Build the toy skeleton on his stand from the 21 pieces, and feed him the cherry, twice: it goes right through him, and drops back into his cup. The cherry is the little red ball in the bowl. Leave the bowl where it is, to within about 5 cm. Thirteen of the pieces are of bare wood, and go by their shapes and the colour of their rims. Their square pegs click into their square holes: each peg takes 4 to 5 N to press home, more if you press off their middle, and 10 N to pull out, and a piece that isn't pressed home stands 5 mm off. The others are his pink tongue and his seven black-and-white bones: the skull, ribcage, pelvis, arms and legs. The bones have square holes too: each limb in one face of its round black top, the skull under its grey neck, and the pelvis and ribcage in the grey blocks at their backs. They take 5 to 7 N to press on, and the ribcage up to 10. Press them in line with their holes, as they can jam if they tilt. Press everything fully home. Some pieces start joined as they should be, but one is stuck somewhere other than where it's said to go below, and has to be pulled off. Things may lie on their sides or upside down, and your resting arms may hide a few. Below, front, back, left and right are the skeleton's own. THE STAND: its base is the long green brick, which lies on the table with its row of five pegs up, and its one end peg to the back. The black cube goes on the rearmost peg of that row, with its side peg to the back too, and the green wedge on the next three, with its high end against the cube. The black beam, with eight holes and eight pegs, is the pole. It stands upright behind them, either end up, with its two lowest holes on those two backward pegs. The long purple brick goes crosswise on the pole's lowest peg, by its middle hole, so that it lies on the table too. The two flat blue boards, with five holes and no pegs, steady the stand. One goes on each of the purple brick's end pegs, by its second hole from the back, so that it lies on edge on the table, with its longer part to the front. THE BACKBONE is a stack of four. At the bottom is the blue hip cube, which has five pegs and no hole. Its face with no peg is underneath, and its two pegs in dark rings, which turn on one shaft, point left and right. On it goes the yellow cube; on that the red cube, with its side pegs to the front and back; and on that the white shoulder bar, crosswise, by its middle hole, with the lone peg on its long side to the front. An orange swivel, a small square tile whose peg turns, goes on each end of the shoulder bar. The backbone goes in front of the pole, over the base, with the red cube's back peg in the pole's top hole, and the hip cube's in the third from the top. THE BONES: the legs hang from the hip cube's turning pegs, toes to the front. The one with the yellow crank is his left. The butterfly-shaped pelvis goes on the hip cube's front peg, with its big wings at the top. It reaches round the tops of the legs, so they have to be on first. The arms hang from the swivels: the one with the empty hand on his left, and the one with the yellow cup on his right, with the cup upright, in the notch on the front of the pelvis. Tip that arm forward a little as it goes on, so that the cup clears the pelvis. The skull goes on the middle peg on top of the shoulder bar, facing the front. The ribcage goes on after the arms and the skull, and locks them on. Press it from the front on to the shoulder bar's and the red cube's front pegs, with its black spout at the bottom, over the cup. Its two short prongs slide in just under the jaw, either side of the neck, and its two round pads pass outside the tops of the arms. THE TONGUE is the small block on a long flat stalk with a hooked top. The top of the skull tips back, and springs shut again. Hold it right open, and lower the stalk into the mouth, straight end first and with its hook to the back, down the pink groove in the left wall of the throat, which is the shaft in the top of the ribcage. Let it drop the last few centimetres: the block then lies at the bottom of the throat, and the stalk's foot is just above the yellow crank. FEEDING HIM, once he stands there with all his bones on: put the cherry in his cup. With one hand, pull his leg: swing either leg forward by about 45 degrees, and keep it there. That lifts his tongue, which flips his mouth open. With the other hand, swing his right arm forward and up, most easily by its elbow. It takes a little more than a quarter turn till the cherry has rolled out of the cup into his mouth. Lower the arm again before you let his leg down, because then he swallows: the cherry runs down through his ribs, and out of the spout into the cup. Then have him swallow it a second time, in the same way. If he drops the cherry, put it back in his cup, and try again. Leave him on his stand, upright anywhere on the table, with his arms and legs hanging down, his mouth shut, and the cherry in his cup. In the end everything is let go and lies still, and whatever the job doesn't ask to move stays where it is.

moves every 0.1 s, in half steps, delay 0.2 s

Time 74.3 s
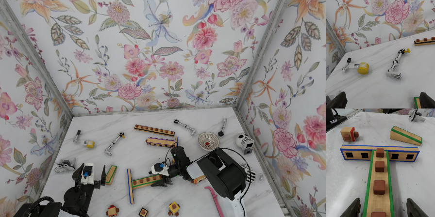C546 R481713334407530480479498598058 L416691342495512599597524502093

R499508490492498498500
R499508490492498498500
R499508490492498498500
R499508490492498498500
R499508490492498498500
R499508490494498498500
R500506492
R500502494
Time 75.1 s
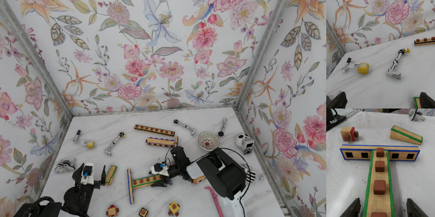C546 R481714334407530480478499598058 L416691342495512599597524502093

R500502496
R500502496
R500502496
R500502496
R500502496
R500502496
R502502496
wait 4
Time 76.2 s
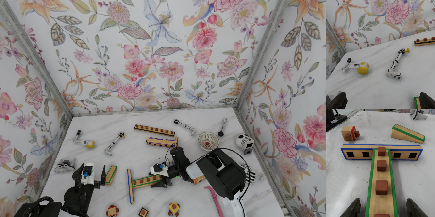C546 R481714333407531479478500598058 L416691342495512599597524502093

R500500498498500500460
R500500498498500500460
R500500498498500500462
R500498500500500502470
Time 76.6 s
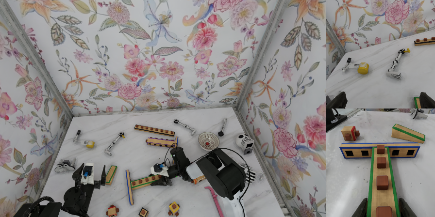C546 R481714333407531479478501598031 L416691342495512599597524502093

R500498500500500502470
R500498500500500502470
hold
hold
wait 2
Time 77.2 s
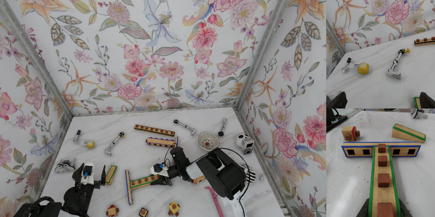C546 R481714333407531479478501598031 L416691342495512599597524502093

hold
R500476500 L520492505500514508462
R498454500 L542486509501526518462
R500428500502498500490 L558478510506536524481
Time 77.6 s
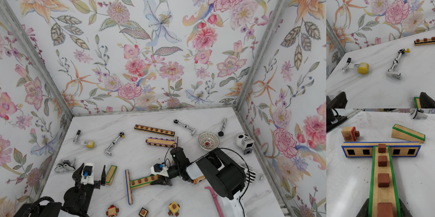C546 R481714333407530479478501598031 L416691342495512599597524502074

R504400502 L565478510510540529500
R515384509508500502490 L567476510514542531500
R529380514510500503490 L567470510516542529500
R529404512508500500490 L553462513519534523500
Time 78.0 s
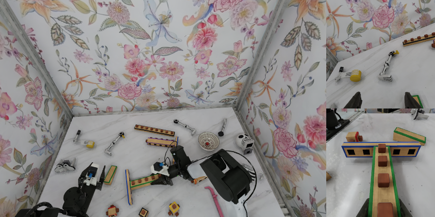C546 R482707331408532478478504598031 L424690342511512599592535485056

R542410507506500500490 L553454511523534523500
R546412497504500500490 L556454509523534523500
R542418495 L550456507523530521500
R547408491508498504490 L550456505523532521500
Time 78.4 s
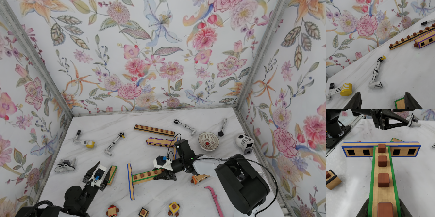C546 R488697333408534481481504598031 L431688342526510596584546472056

R549406483506498504490 L552460503523532521500
R543414483506496504490 L546460503521528519500
R546408475506496506490 L548462501523530519500
R550408469506496506490 L548462497523532521500
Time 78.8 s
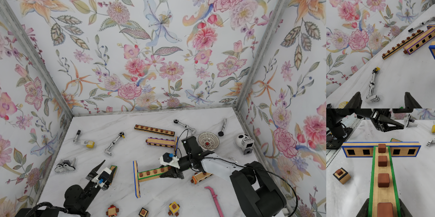C546 R495688332408536484484504599031 L438685341540505592575556464056

R546418467504496506490 L544468499521528519500
R549412461504498506490 L548466495523532519500
R549412455504498506490 L553466489525534522500
R538426462503496508490 L542468495521528517500
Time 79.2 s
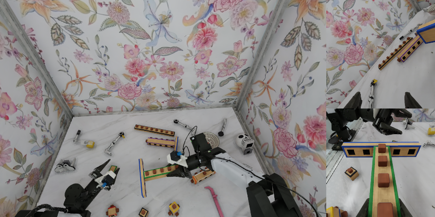C546 R503680329408537485486504599031 L444682339551502586564566460056

R530430464503496508490 L545468491523530519500
R526438464501496508490 L547468487527532520500
R526440466501496508490 L553468479529536522500
R522438469505496510490 L556466475533538524500
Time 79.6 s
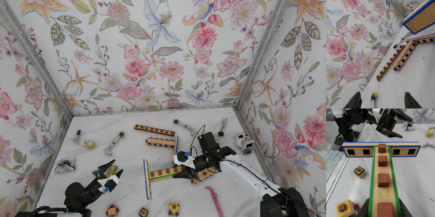C546 R508675325409538486487505599031 L450679337563499577551575459056

R512446475505496510490 L554466473535540524500
R505454480505496510490 L552466471535540522500
R503458486505496510490 L550472467535540522500
R503460490503496510490 L550472465535540520500
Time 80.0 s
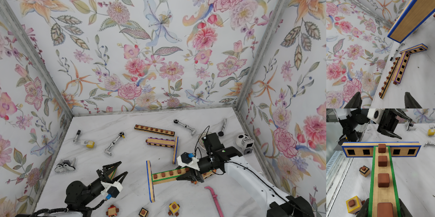C546 R511672322409538487488505599031 L458675332577496564535586463056

R503462490505496510490 L548472463537540518500
R500460492505496510490 L546472463537540518500
R500460492505496510490 L545474461537540516500
R500460492505496510490 L542474465535536514500
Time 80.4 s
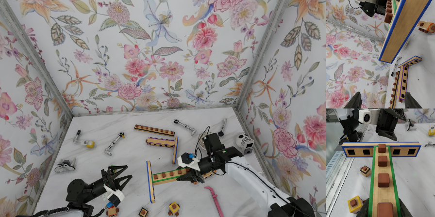C546 R511672322409539486487505599031 L465672326589495546520594473056

R500460492505496510490 L532482474525528510500
R500460494505496510490 L527484480522522507500
R500460494505496510490 L525484486518518507500
R500460494505496510490 L525484490516518505500
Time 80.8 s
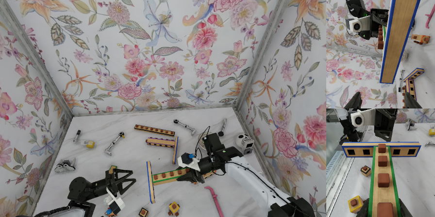C546 R511672321409539486487505599031 L471670319595494530511599487056

R500460494505496510490 L522484493514514505500
R500460494505496510490 L516488497510512505500
R498460496505496510490 L518490499506510502500
R498460496505498510490 L520490503504508502500
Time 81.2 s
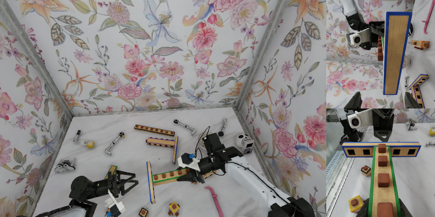C546 R511672321409539486487505599031 L473668317597494523508599494056

R498460496505498510490 L522488503504506502500
R498462496505498510490 L516492507
R500462496505498510490 L509494511
R500462496505498510490 L505492514
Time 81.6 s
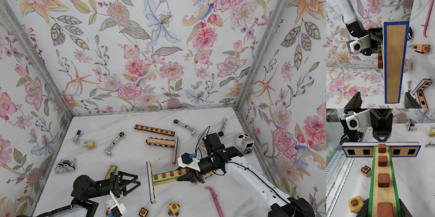C546 R511672321409539486487505599031 L476668315598494518507600497056

R500462494505496510490 L505492514
R500462494505496510490 L505490514
R500462494505498510490 L505490514
R498462496505498510490 L505490514
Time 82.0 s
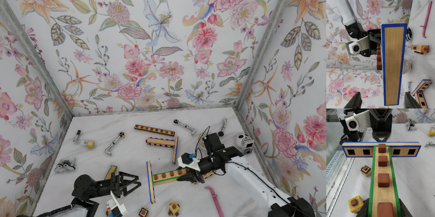C546 R511672321409539486487505599031 L476668315598494518506600498056

R498462496505498510490 L505490514
R500462496505498510490 L505490514
R500462494505498510490 L503490514
R500462494505498510490 L503492512
R500462494505498510490 L501496508
R500462494505498510490 L500498506
R500462494505498510490 L500496506
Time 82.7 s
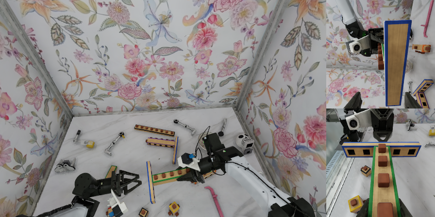C546 R511672321409538486487505599031 L477668317598494518506600497056

R498466494503498510490 L500496506
R498474496501498508490 L500496506
R498486498 L500496506
R500494500 L500496506
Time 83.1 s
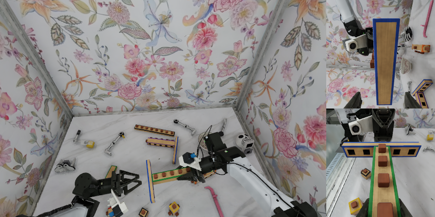C546 R511668321407535486486502599031 L477668317598494518506600497056

R500496500 L500496506
L500496504
hold
hold
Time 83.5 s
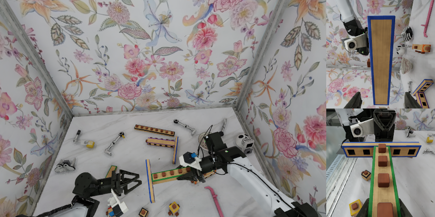C546 R511667321407534486486502599031 L477667317598494518506600497056

hold
hold
hold
hold
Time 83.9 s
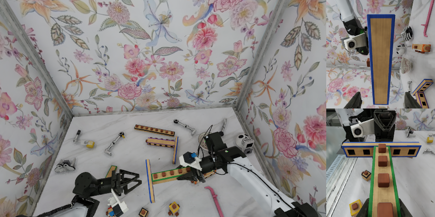C546 R511667321407534486486502599031 L477667317598494519506600497056

hold
hold
L518496503
L530494504
L532494504
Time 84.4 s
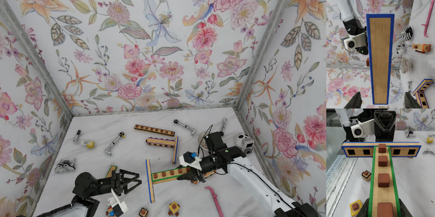C546 R511667321407534486486502599031 L478666317598494518507600497056

L528500508
L523506509
L523506509
L519508509
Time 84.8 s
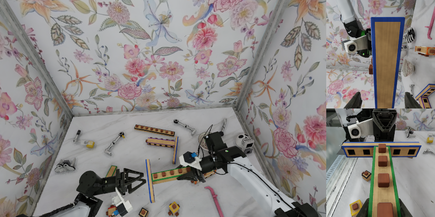C546 R511667321407534486486502599031 L482665317598494518507600496056

L515508509
L515508509
L518508507
L518506505
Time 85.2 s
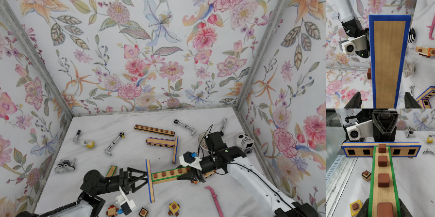C546 R511667321407534486486502599031 L485665318598494519507600495056

L512506505
L506506504
L502506502
L502506502
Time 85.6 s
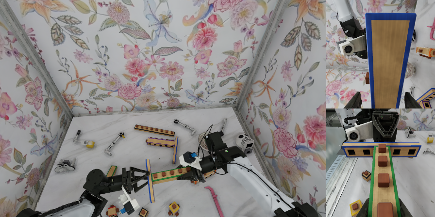C546 R511667321407534486486503599031 L487665319598494519507600495056

L502506500
L502506500
L502506500
L502506500
L502506500
L502506500
L502504500
hold
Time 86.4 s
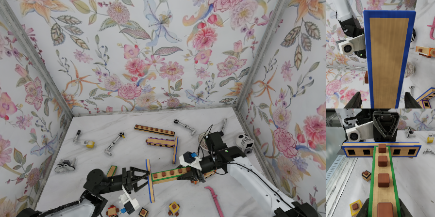C546 R511667321407534486486503599031 L487666319598495519506600495056

hold
hold
L502498498502500500460
L502498498502500500460
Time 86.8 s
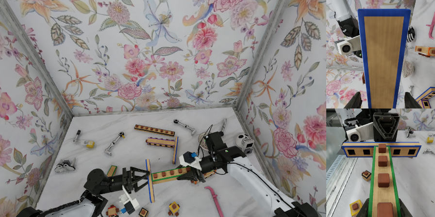C546 R511667321407534486486503599031 L487666319598495519506600496056

L502498500502500500465
L500500500502500500470
L500498500502500500470
L500498500502500500470
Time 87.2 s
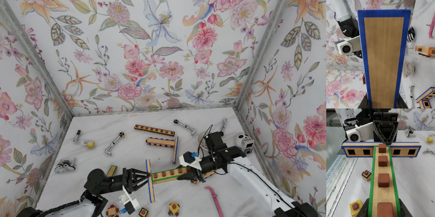C546 R511667321407534486486503599031 L487666319598495519506600496031

L500500500
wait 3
R502500502 L498502500
R504502504500502498490 L494504502500498500490
R506504504 L494504502
R506504504500504496490 L492504501
R508504506500504496490 L494506500498500500490
R508506506500504496490 L494506500
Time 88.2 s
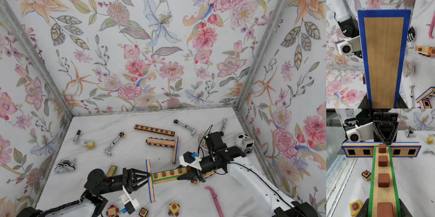C546 R511667321407534486486503599031 L487666319598495519506600497031

R508504506500504496490 L494506498
R508504504500504496490 L494504498
R510506507500506494490 L490508499496500502490
R511508511500508492490 L486510499
R515512513501508490490 L484512501496498502490
R517514515501510490490 L480514501496496502490
R519516517501512488490 L478516503494496504490
R521518519501514486490 L476518502494496504490
R521518519501514486490 L476518502494496504490
R521518517501512486490 L476518502494496504490
R521518517501512486490 L478518503492496503490
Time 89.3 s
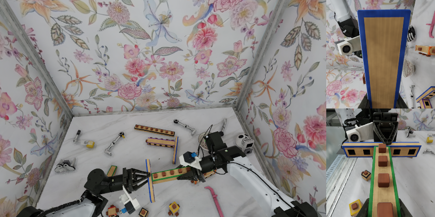C546 R511667321407534486486502599031 L487666319598495520506600497031

R521518515499512486490 L478518501492496503490
R514516507501508488490 L489514489494500502490
R508514502501504488490 L493512488
R508516502501504488490 L493508488
